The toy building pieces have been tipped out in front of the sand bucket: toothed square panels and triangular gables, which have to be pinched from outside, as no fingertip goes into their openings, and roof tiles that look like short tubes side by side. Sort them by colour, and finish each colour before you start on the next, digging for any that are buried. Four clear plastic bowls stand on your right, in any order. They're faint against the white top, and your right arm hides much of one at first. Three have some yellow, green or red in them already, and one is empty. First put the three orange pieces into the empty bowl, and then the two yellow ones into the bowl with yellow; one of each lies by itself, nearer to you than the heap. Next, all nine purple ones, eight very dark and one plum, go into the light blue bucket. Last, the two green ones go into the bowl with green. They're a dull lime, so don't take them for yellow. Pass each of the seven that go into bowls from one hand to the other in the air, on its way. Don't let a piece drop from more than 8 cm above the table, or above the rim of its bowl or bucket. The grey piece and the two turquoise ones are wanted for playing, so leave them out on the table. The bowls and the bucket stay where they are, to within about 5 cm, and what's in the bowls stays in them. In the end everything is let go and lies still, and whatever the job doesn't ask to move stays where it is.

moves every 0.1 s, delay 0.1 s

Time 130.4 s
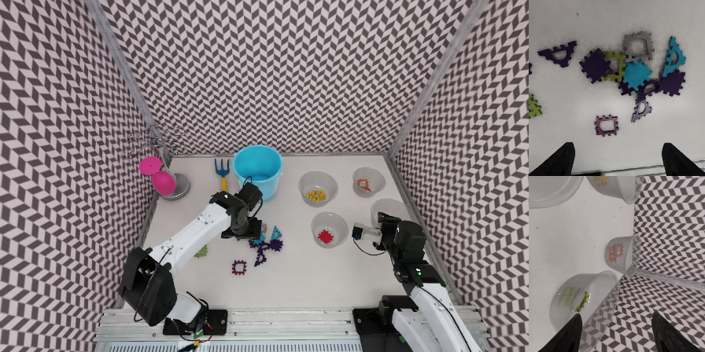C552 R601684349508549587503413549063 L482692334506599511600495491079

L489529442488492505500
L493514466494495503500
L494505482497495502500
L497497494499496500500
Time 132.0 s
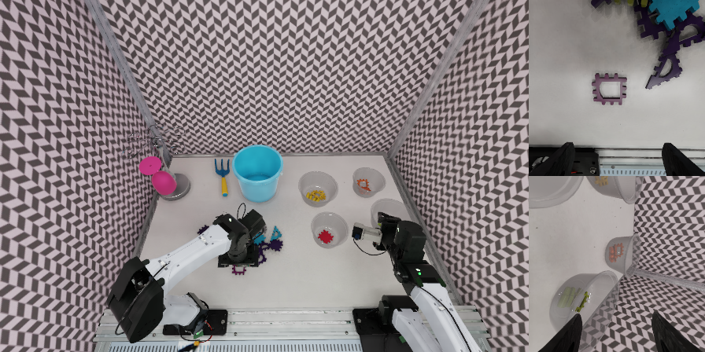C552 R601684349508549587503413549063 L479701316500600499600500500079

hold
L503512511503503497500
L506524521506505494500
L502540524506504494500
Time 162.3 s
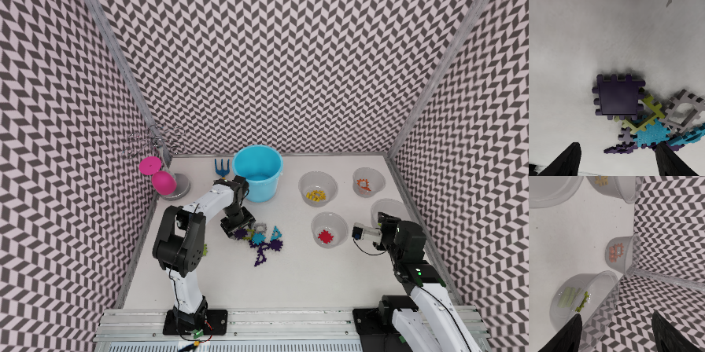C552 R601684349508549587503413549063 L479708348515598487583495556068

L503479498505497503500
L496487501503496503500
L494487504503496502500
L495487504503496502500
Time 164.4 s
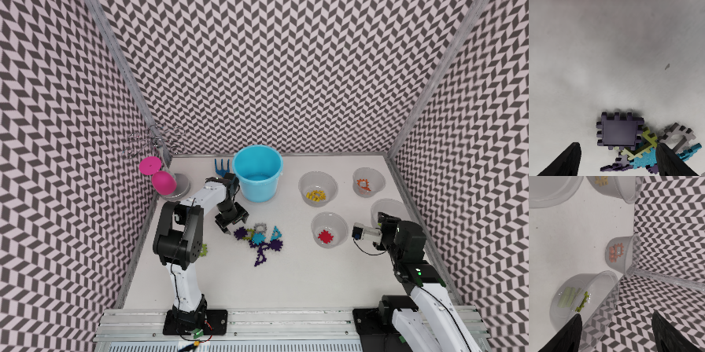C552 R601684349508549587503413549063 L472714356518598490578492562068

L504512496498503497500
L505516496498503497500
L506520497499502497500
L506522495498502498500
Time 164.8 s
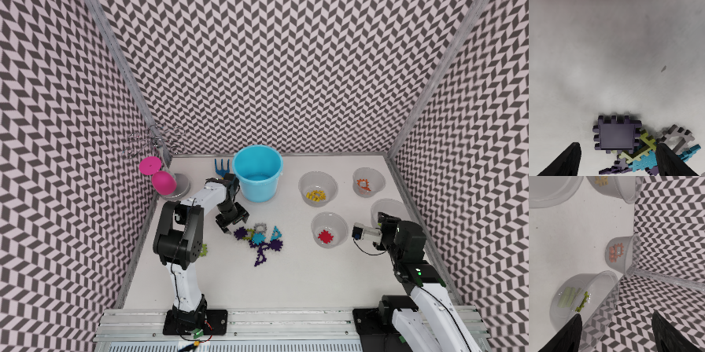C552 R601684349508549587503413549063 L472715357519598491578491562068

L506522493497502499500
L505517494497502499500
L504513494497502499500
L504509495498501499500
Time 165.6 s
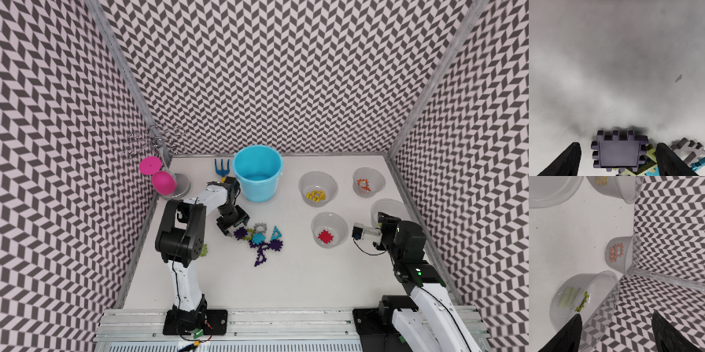C552 R601684349508549587503413549063 L473720356519598490578491562068

L503505496
L502502498
L502501499
L502501499
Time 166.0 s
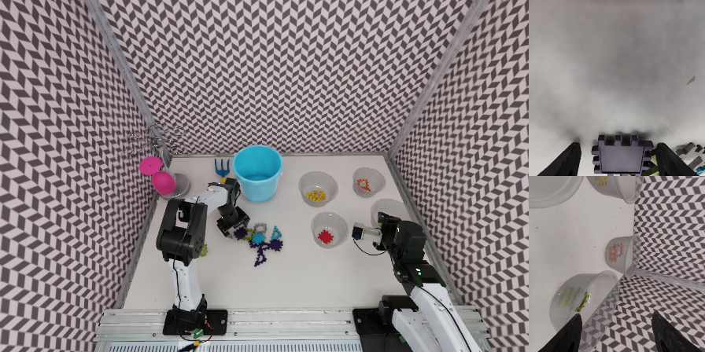C552 R601684349508549587503413549063 L473721355520597488578492562068

L502501499
L497487494497500501500
L491474490494498503500
L500457484497497506500
L510442484502495509500
L521441485508498507500
L526445489511500505500
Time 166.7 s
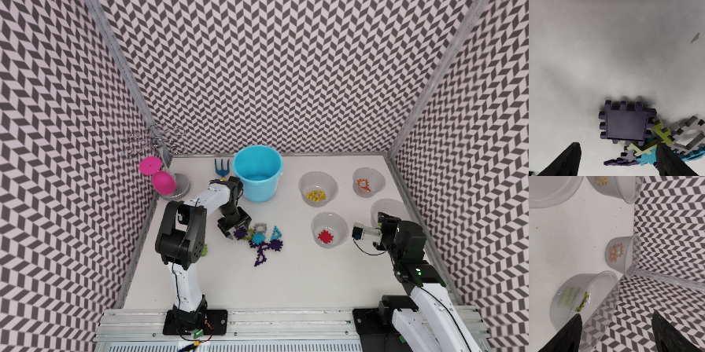C552 R601684349508549587503413549063 L476713350516597484579496561068

L512464495508499504500
L500479500505496504500
L493487503503495504500
L491488505503495503500
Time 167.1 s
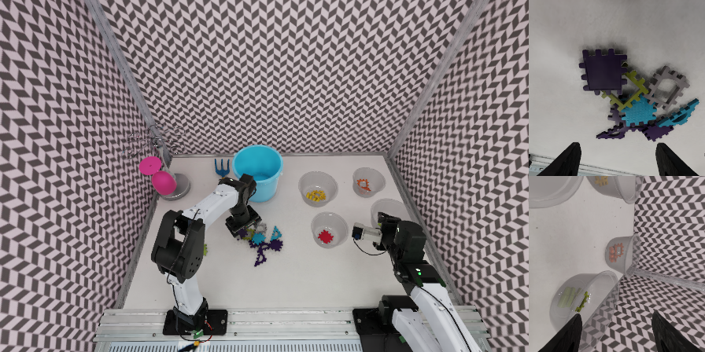C552 R601684349508549587503413549063 L483704347515598489582494557068

L492487506504496502500
L493487506504496502500
L494488506504496502500
L496489506504497501500
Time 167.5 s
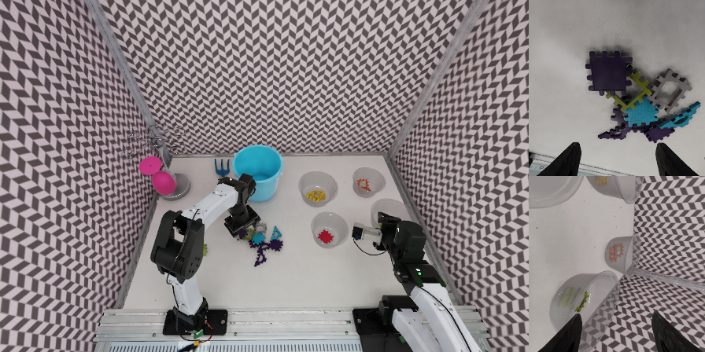C552 R601684349508549587503413549063 L482703347513599490581496559068

L497494503
L498499501
hold
hold
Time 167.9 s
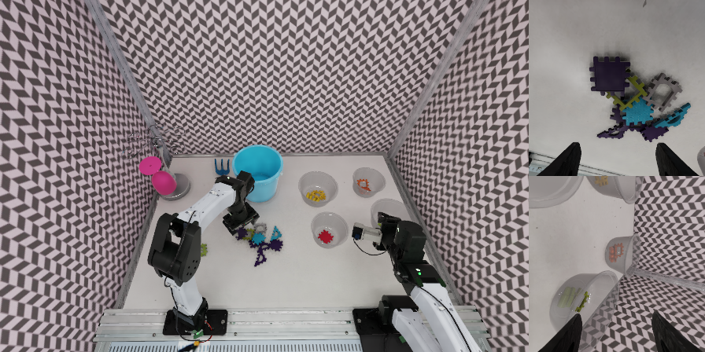C552 R601684349508549587503413549063 L481701348512599493579494561068

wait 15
L499507508501503495500
L498514516503505491500
L491527521502504489500
L487537523501503490500
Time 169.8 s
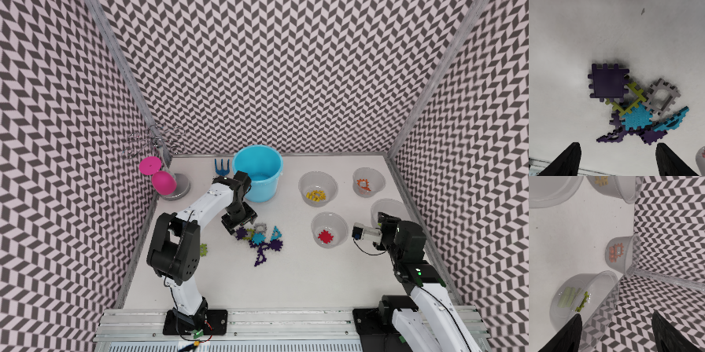C552 R601684349508549587503413549063 L479703350516599494579491560068

L488541513498502493500
L490538504496501497500
L498523500497502498500
L502511502
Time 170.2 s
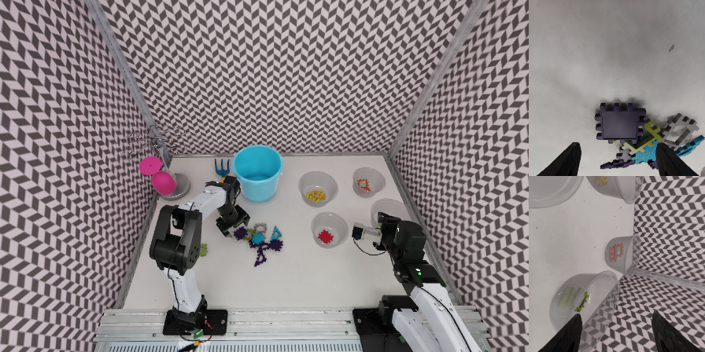C552 R601684349508549587503413549063 L474714353520598491578489562068

L503505503
L502503502
L503507503501501498500
L505512504
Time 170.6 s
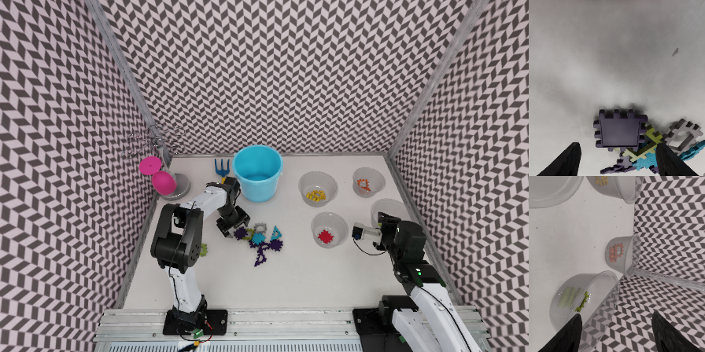C552 R601684349508549587503413549063 L474716354521597492578488561068

L504515501
L504517497498501499500
L503512496
L503508498
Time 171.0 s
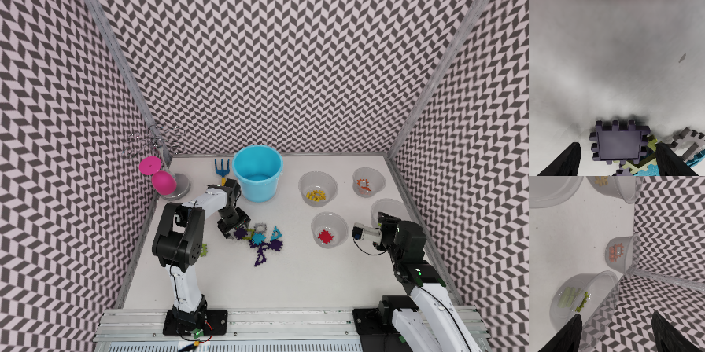C552 R601684349508549587503413549063 L474719354522597492578488561068

L503504498
L503503498
L503503497
L503503498
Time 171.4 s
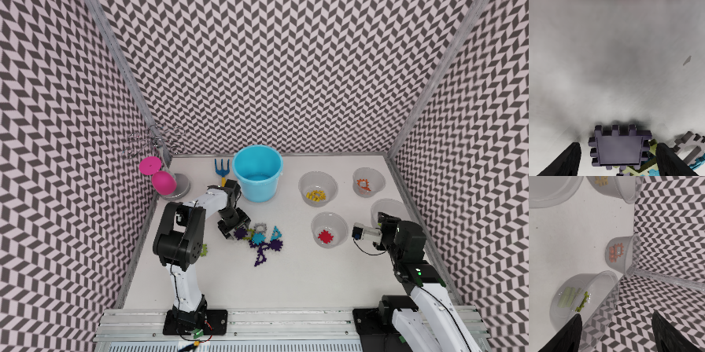C552 R601684349508549587503413549063 L474720354522597492578488561068

L502503498
L501503498
L501502499
hold
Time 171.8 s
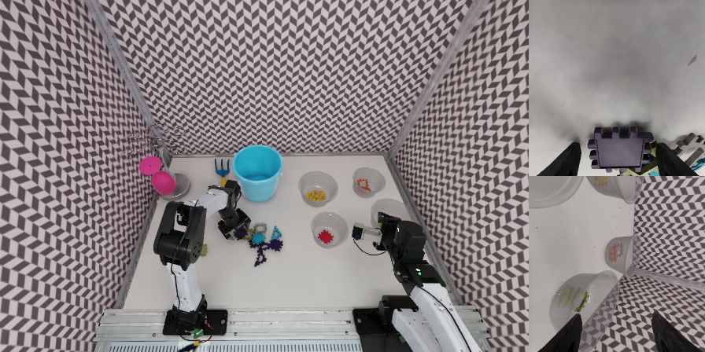C552 R601684349508549587503413549063 L475720353522597491578488561068

hold
L500500500500500500463
L500500500500500500463
L500500500500500500478
L500500500500500501485
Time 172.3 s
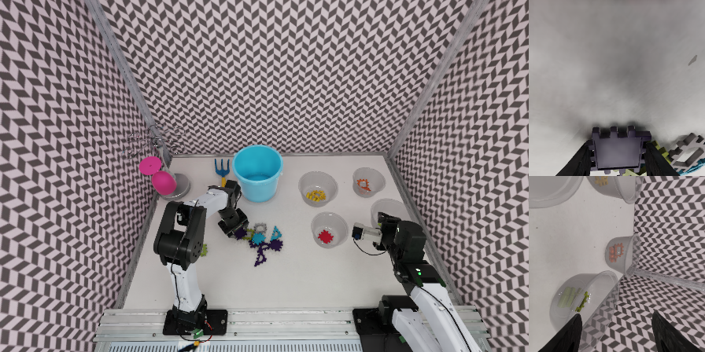C552 R601684349508549587503413549063 L475721353522597491578488561048

L500500500500500501485
L500500500500500501485
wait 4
L497488494497500501490
L495476489495500501490
L495466496498500501490
L497457507503499499490
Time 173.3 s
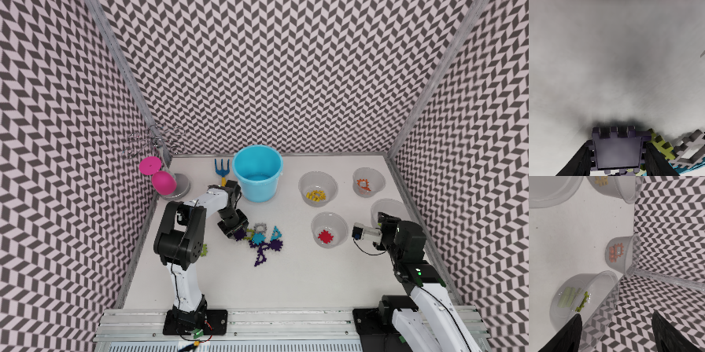C552 R601684349508549587503413549063 L474719351521597487579491561048

L498463511506499498490
L498471508505500499490
L497482502503500499490
L497487501
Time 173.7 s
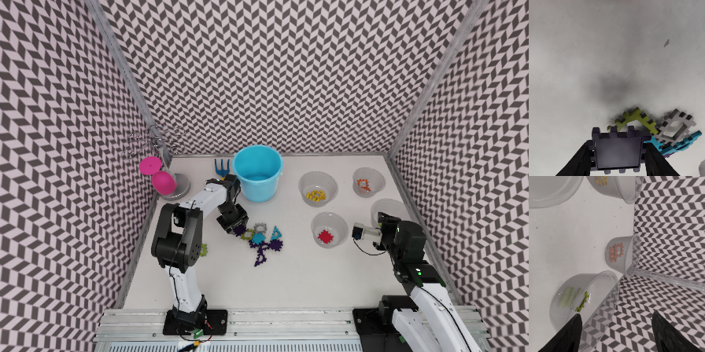C552 R601684349508549587503413549063 L475712353522597488579490561048

L497487503503500499490
L498487504503500499490
L498488504503500499490
L498490505503500499490
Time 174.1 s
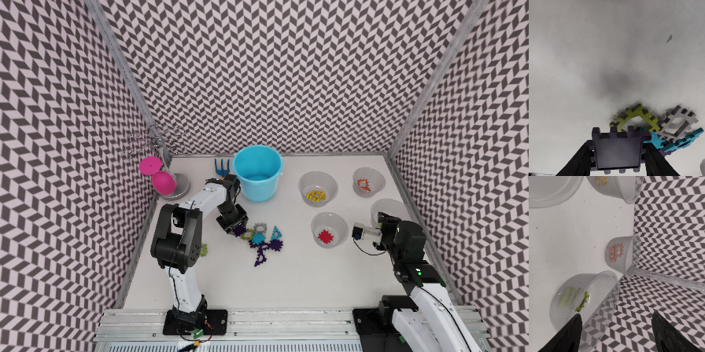C552 R601684349508549587503413549063 L474711353522597488579490561048

L498494503
L499499501
hold
hold
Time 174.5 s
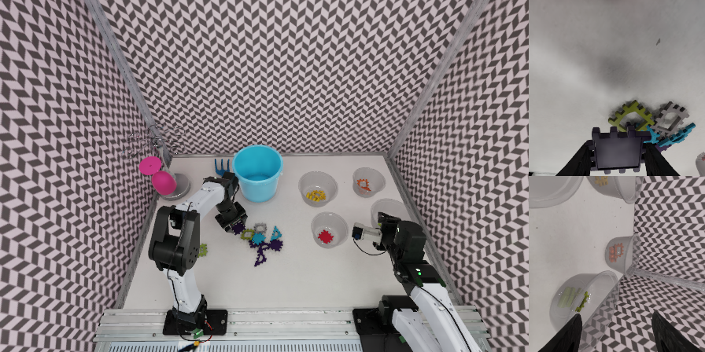C552 R601684349508549587503413549063 L474709354522597490579488560048

hold
L498487503506510503490
L496473506512521506490
L499450515521533507490
L502433522528540508490
L508426527532543508490
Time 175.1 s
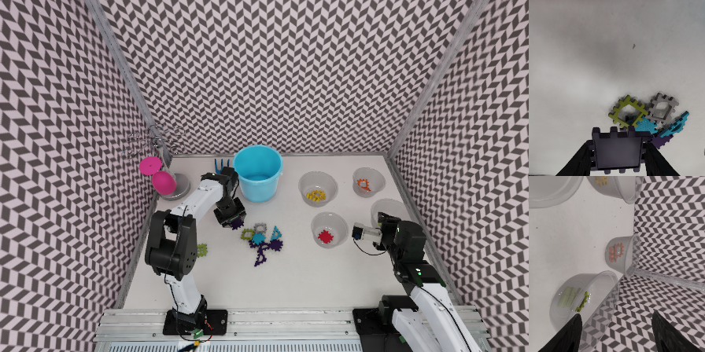C552 R601684349508549587503413549063 L473700357518598500589483543048

L509427529532543509490
L512436541531539511490
L516443553530537512490
L522462569526530512490
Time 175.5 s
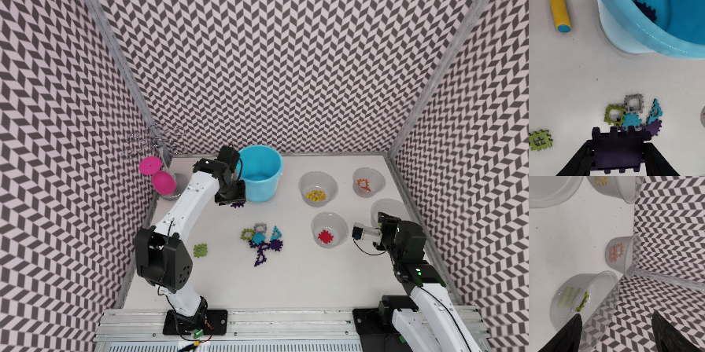C552 R601684349508549587503413549063 L476674367518595527598482499048

L527482580521525512490
L531504587517519511490
L533513590517515509490
L530527576514510504490
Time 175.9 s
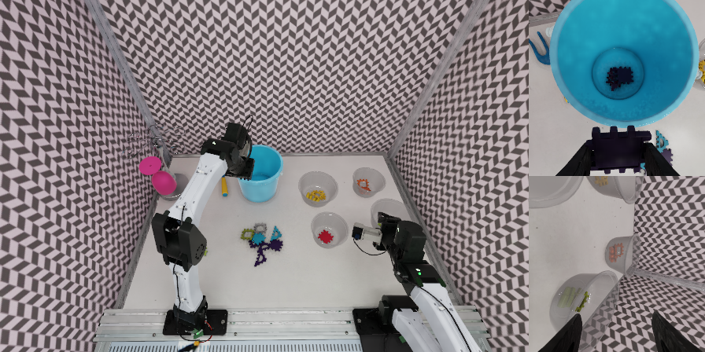C552 R601684349508549587503413549063 L483666391518588543596494473048

L526538561512505501490
L518546537505502501490
L513550524501501501490
L510539515
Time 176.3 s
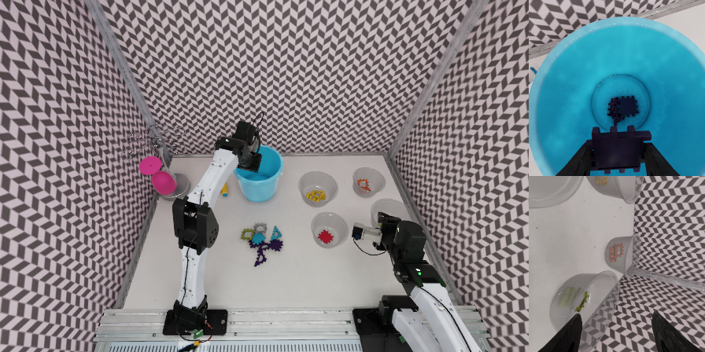C552 R601684349508549587503413549064 L488675406518586548595498468048

L509527511
L509516511
L509512511
L508512509502501500514
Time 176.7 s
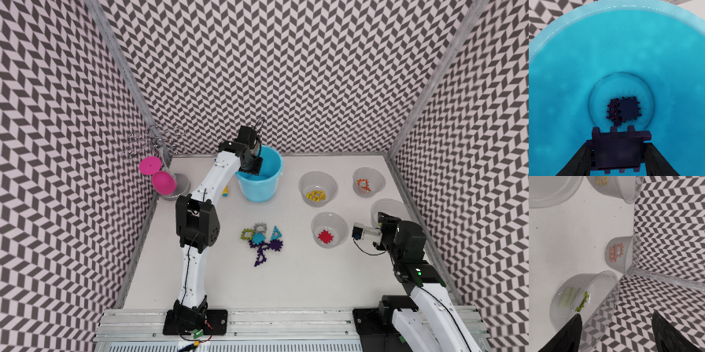C552 R601684349508549587503413549064 L488680407518587547595498468048

L508512508501501500514
L502501495497500502508
L495488481493499503500
L492464463494498502494
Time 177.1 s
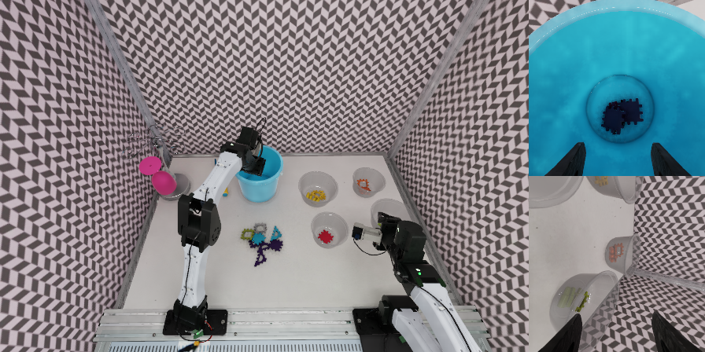C552 R601684349508549587503413549064 L490682407517587546594499467059

L491445451497496501500
L494453430496495501500
L496462416496494500500
L497484406491493500500
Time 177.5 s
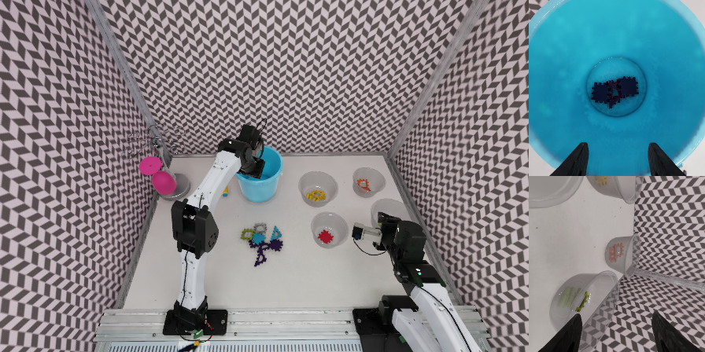C552 R601684349508549587503413549064 L489673393515590542594500467055

L498500409489492501500
L500519416486491502500
L502531420484491503500
L504539424483491503500
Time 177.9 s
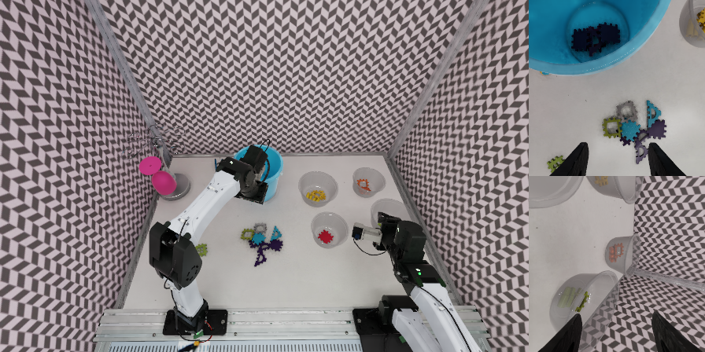C552 R601684349508549587503413549064 L492675364512595530595498469055

L504542427483490503500
L504542428483491503500
L506542429484491502500
L504534439486494502500
